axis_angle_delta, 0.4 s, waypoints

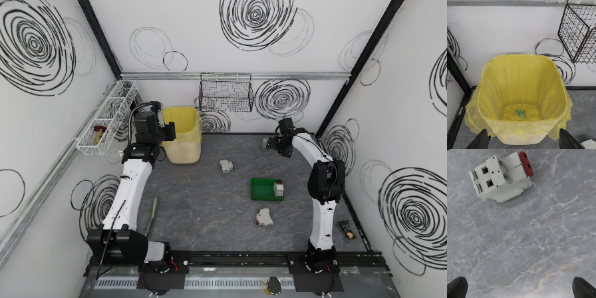R 515 -221 113, 39 11 -91, -29 -93 -23, 90. L 435 301 375, 93 -1 -37, -1 -100 0, 59. Camera -130 64 888, 65 0 -76, 0 -100 0

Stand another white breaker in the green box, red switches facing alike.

right position: 5.9 0.2 -0.1; rotation: -0.51 -0.66 0.56 20.2; gripper: 9.0
left position: 0.0 0.0 0.0; rotation: 0.18 -0.94 0.28 0.1; gripper: 5.8
